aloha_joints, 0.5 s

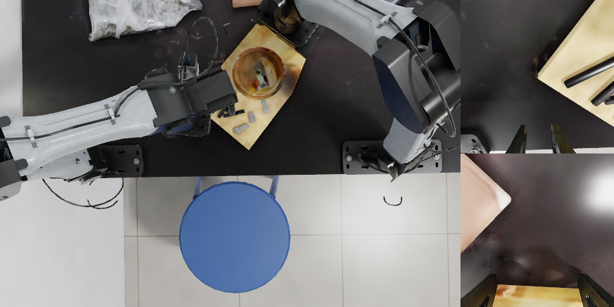R joints 39 110 71 -51 1 77, 263 -96 14, 1 -1 -100, -60 -80 0, 83. L joints -68 84 50 -58 0 -63, 80 105 48, -2 3 -100, -10 -99 -3, 27. Camera 6 -18 874, 1 5 -100, -2 -100 -5
[-1.190, 1.458, 0.876, -1.021, 0.008, -1.094, 0.29, 0.687, 1.913, 1.243, -0.895, 0.012, 1.338, 0.90]

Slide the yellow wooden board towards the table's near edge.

[-0.953, 1.510, 0.936, -1.016, -0.015, -0.706, 0.09, 0.672, 1.889, 1.204, -0.910, -0.036, 1.341, 0.90]
